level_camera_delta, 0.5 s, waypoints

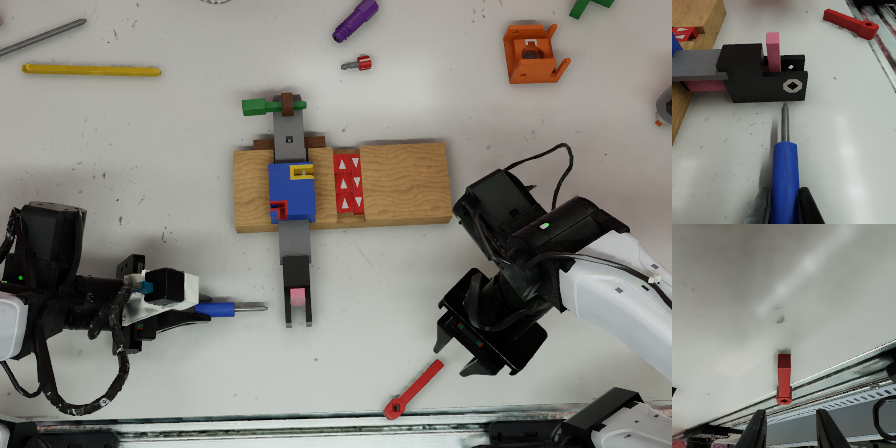R 162 794 108, -30 90 -31, 71 -1 -70, 32. L -123 829 162, 87 49 4, 4 1 -100, 16. Camera 854, 4 95 31, 100 -4 0

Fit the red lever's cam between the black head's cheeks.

R480544489501502500499 L500500500500500500484
